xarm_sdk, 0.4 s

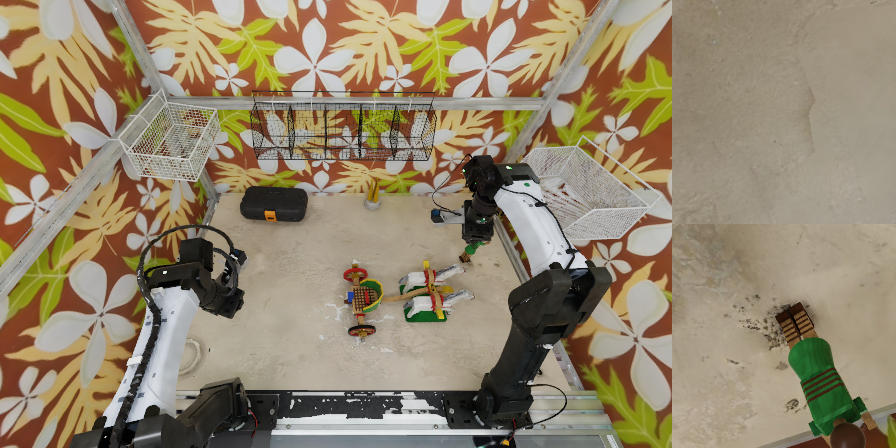R 399 -317 203, 15 -20 -97, 96 -21 19, 54. L 221 324 140, 24 -9 -97, -35 -94 0, 32. Camera -50 65 799, 63 0 -78, 0 -100 0
right.set_servo_cartesian([398.8, -317.0, 202.8, 168.6, 9.1, 75.8])
right.set_gripper_position(489)
left.set_servo_cartesian([220.9, 324.5, 140.3, 179.8, -15.1, -20.3])
left.set_gripper_position(293)

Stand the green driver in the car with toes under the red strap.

right.set_servo_cartesian([437.4, -379.5, 150.6, 180.2, 15.4, 101.3])
right.set_gripper_position(532)
left.set_servo_cartesian([221.0, 324.4, 140.5, 179.8, -15.1, -20.4])
left.set_gripper_position(290)
